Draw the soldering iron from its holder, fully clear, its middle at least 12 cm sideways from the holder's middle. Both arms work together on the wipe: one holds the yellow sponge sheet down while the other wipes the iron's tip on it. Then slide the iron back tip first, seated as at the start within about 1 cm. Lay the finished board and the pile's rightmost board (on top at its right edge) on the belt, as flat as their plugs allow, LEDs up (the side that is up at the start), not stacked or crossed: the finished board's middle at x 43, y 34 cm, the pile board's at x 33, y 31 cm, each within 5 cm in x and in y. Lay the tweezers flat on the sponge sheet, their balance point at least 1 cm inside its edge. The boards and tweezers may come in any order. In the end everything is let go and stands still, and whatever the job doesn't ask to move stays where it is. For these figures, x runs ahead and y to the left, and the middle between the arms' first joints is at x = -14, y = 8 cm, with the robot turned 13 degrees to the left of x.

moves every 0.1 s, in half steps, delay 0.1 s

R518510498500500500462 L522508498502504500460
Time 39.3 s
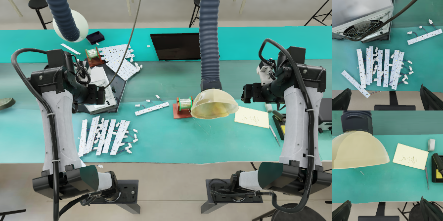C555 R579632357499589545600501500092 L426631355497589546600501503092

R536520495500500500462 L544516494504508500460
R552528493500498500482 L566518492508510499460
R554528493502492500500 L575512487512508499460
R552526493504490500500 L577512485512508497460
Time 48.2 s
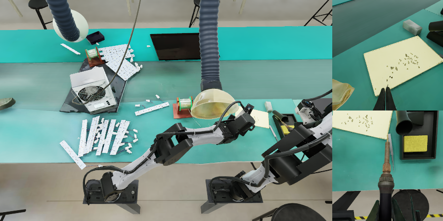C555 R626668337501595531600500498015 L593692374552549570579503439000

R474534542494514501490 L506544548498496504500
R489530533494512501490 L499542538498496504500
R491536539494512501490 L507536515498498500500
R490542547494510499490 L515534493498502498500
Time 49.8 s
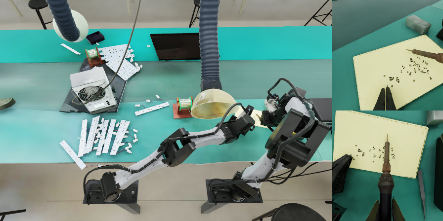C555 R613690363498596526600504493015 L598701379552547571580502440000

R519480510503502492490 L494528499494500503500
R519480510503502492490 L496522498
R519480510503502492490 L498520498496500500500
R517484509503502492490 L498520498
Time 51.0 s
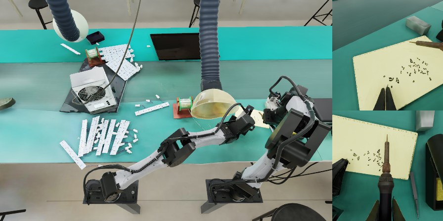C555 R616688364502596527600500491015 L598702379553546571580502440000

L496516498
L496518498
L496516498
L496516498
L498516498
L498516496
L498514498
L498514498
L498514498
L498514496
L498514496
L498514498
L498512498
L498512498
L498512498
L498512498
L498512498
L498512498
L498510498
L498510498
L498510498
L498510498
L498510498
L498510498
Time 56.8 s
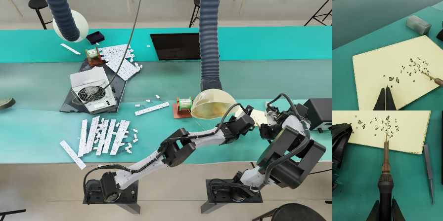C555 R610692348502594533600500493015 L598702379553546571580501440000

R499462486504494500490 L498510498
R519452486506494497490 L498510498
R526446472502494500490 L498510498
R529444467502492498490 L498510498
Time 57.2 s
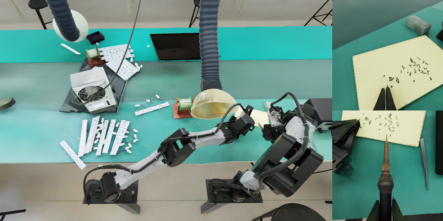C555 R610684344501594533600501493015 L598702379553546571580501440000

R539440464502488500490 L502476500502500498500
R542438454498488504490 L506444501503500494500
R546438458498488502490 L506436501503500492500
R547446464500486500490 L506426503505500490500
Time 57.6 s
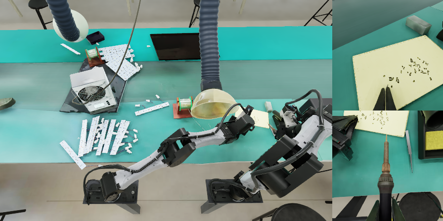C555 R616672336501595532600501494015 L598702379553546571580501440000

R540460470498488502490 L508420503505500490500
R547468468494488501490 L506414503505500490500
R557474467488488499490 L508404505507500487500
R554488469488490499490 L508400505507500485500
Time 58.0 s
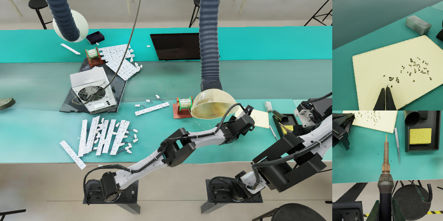C555 R623661330501595530600500497015 L598702379553547571580501440000

R562494473484490499490 L510390505507500485500
R564496472482490500490 L508386505509500485500
R552504479486492501490 L511382507509498483500
R544516496488494499490 L509404507507498487500
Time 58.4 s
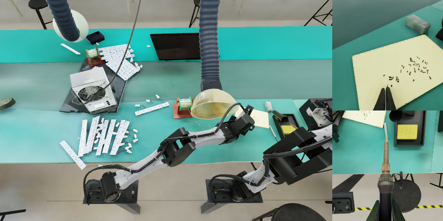C555 R632656327503597526600496501015 L598702379553547570580501439000

R535522511490496501490 L507418507507498487500
R534526517492498503490 L509428507507498489500
R527526516494500503490 L507434505505498492500
R517530515494500505490 L507432505505498490500
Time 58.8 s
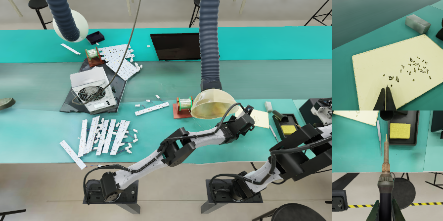C555 R637656328505597523600494503015 L598702379553547570580501439000

R509532513497502506490 L508432505507498489500
R507536513497500508490 L507434505505498492500
R505540512497502510490 L507434505505498492500
R501544512495500512490 L507432505507498489500
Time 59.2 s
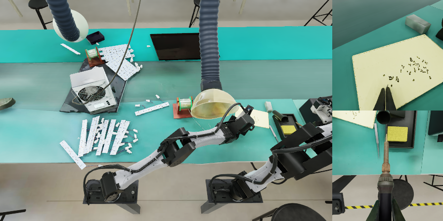C555 R638657330506597523600493503015 L598702379553547570580501439000

R497546512495500514490 L509430507507498489500
R495548510495500514490 L507434505505498492500
R497544506495502512490 L507436505505498492500
R496542502495502512490 L509436507507498489500
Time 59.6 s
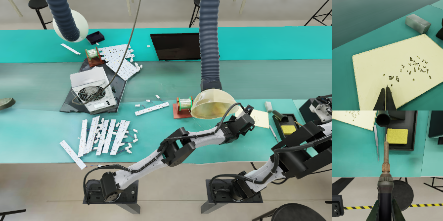C555 R638658332506597523600493503015 L597702379553548570579501439000

R496540500495502514490 L511438507507498487500
R496540498495500512490 L511440507507498489500
R496540498495500512490 L508442505507498489500
R494540499495500512490 L508444505505498490500
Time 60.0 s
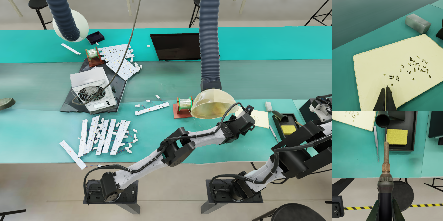C555 R638659332506597523600494503015 L597701379553548570579501439000

R496532498497500510490 L507452505505498492500
R498518500499500506490 L504470504503498494500
R498506500 L502492502
L500506502
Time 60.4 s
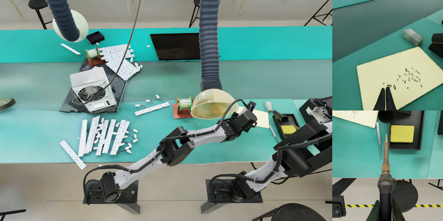C555 R638663332501598521600498503015 L598694379554544571580499440000

L500510500
L500514500
L500514498
L500514498
L500514498
L500516498
L500514498
L498514500
R501504508500500502490 L498514500
R501510512 L498514500
R501514516502500502490 L498514500
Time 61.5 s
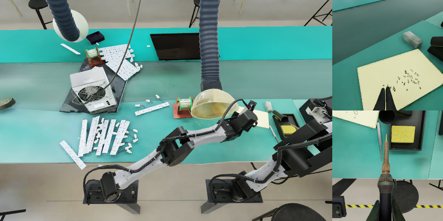C555 R638664332501598522600499503015 L599692380555543572580499440000

R499512512 L498514500
R495512512 L498514500
R495512514502500504490 L498514500
R495514516 L498514500
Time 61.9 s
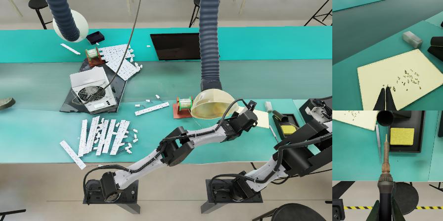C555 R638665334501597523600499503015 L599692380555543572580499440000

R495516516 L498514500
R497512512 L498512500
R497508508 L498512500
R496504504 L498512500
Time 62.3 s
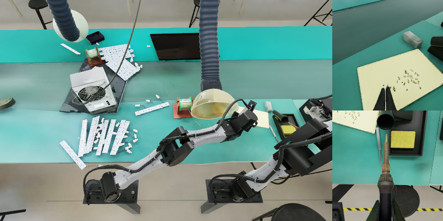C555 R638667335500597524600499503015 L599693380555543572580499440000

R496504504 L498510500
R496504504 L500506500
R498502504
hold
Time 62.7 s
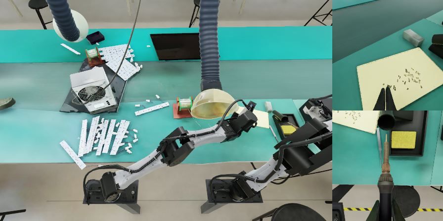C555 R638667336499597524600500503015 L599694380554544572580499440000

hold
L500496500
L500496500
L500496500
L500496500
L500496500
L500496500
R500500504 L503476484501502494500
R501502508 L503458466501502490500
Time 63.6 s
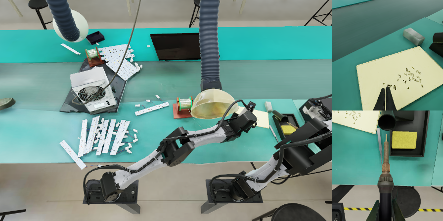C555 R637667336499597523600501503015 L599694380554544572580499440000

R501506510502500502490 L485452443499502494500
R503508510 L474424428499502494500
R503506508 L479404448503502492500
R503506510 L474400452501504492500
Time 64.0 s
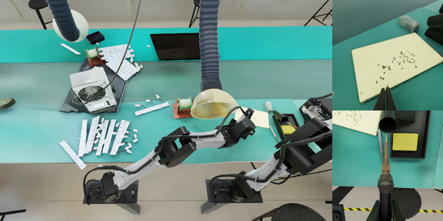C555 R637668337498597524600501503015 L596697371555546569579499438000

R501508512 L459420449498506496500
R501512514 L448440438494510501500
R499512512 L444442435492510503500
R499514510 L440440435492510505500
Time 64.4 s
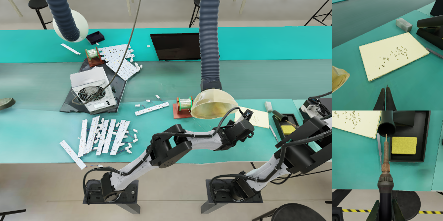C555 R638669339499597524600501503015 L589691363556549567577499437000

R499516510500502502490 L434440439490510505500
R497516506 L446448455492508503500
R495518507 L439454463490506505500
R495518508 L427462464489506509500
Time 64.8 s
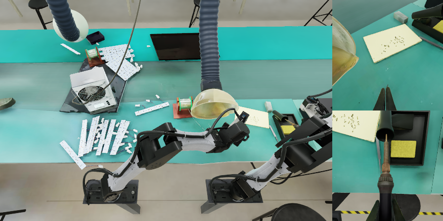C555 R638670341499597525600500503015 L580686355556555563575499434000

R495518512500500502490 L414462463487506511500
R495518508 L435456474490506505500
R495518508 L436456476490504505500
R497518508 L422464479487504509500
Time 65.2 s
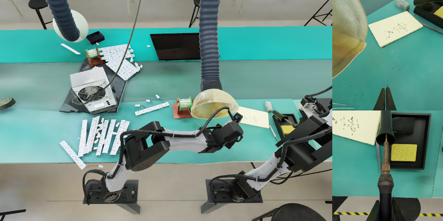C555 R638672344499597526600500503015 L569683350553562557573501432000

R495520512500502502490 L406470478485504513500
R495518507 L427466486490502505500
R495518507 L427466488490504505500
R497518508 L417474487489506511500
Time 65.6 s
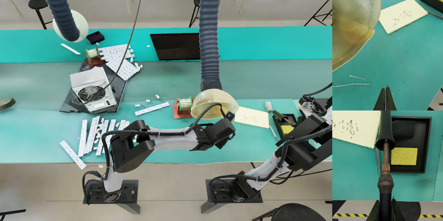C555 R638673346500596526600500503015 L558680347549570552572502431000

R495520512 L403478490487506515500
R495518507 L425474494491506511500
R497516506500502504490 L428476498493510511500
R497516506 L418482501491512515500
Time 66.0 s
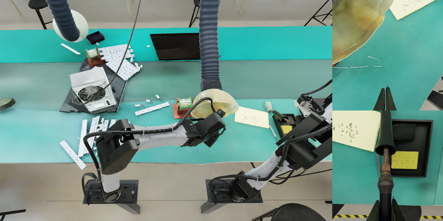C555 R638675348499596527600500503015 L545678346543577547572503430000

R497518510 L404486504490514519500
R495516507 L426482502493514513500
R495516507 L430484506493516513500
R497516506500500502490 L423492511491518517500
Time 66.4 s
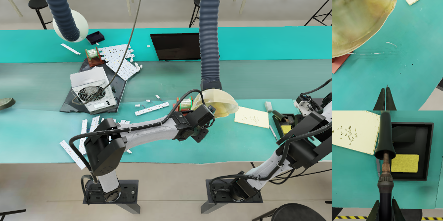C555 R638676350499596527600500503015 L533677348536583542569506428000

R495518508 L412492522492518519500
R494518505 L433486516497518512500
R494516505 L442480521497520510500
R497516506500500502490 L438482526497524512500
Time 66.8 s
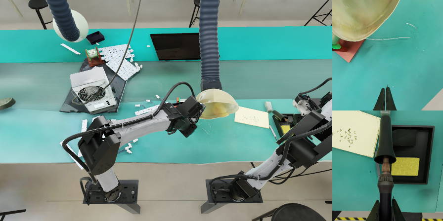C555 R638677352499596528600500503015 L520679352528589535565509425000

R497516506 L429480540497524514500
R494516505 L453472536501522508500
R494516503500502502490 L459472540501524508500
R494516505502502502490 L453480540499524512500
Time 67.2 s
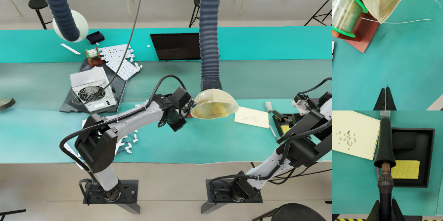C555 R638678353499596529600500503015 L509679358522593529559511420000

R494516505 L440490551497524516500
R494514503 L453494540497522512500
R494512505502500504490 L453494540497522512500
R496514502 L450492543497524514500
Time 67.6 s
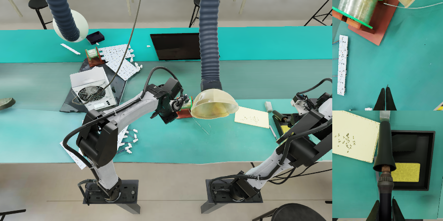C555 R638680354500595530600499503015 L499678365515596525552514416000

R496516504 L440494553495524516500
R496516502 L452494542497520514500
R494516503500500502490 L458498548499520512500
R494514503 L457500556501518510500
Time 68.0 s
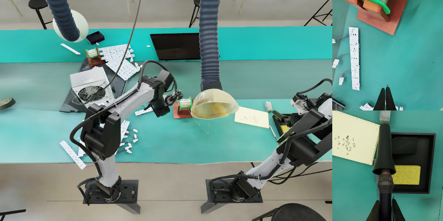C555 R638680355499595531600500503015 L490679372508598520545515412000

R494514503502500502490 L448504571501516512500
R496512500 L457504554499514510500
R494512501 L468506553501512508500
R494510499 L477504554502510504500
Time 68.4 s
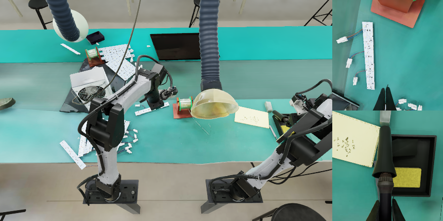C555 R638681356499595532600500503015 L483681382504598519540516410000

R496510500 L479506554502508502500
R496510498 L478506546
R496510498 L483504536
R496510498500500502490 L488502529
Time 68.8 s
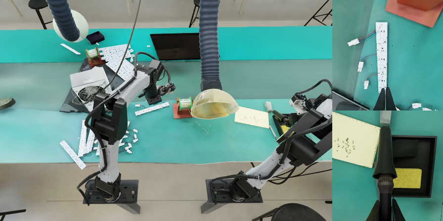C555 R638682357499594533600500503015 L481683390504598520538517409000

R496512498 L490498523
R496510500 L487500513498504502500
R498506500 L485500507
R498504502502500502490 L482502506498502504500
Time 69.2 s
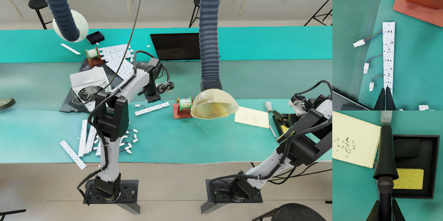C555 R637683357499594533600501503015 L479684393503598519537517408000

R498504502 L478502506499502506500
R498504502 L476504504499500508500
L480500506
L486498503
